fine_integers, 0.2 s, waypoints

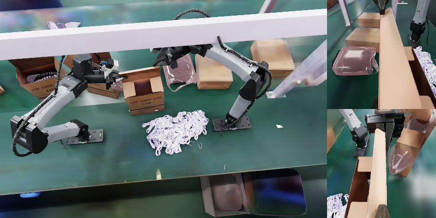R 205 -10 338, -12 85 -51, 99 13 -1, 0. L 194 132 280, 11 -95 -29, -99 -11 -2, 2. Camera -306 -7 1048, 39 -3 -92, -9 -100 -1
20473,-1017,33757,-14682,-16661,-8215,0,19409,13153,27988,15100,-13796,11384,221

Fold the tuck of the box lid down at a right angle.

19692,-1202,34370,-14635,-16538,-8450,0,19492,13180,27965,15143,-13769,11310,0
